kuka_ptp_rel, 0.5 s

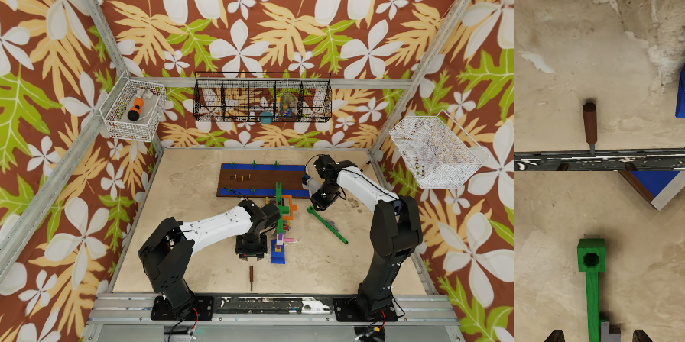R joints 15 108 86 -64 -1 -25, 354 -201 82, 4 2 -100, 65 -76 1, 42. L joints -52 96 68 -68 10 -52, 144 74 78, -21 -4 -98, 2 -100 3, 34. Camera -109 64 874, 63 0 -78, 0 -100 1

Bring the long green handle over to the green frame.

R: PTP_REL {A1 -0.21, A2 0.34, A3 0.32, A4 -0.32, A5 -0.36, A6 0.09}
L: PTP_REL {A1 -0.01, A2 -0.05, A3 0.14, A4 -0.08, A5 -0.08, A6 0.13}
L: GRIP(33.2)
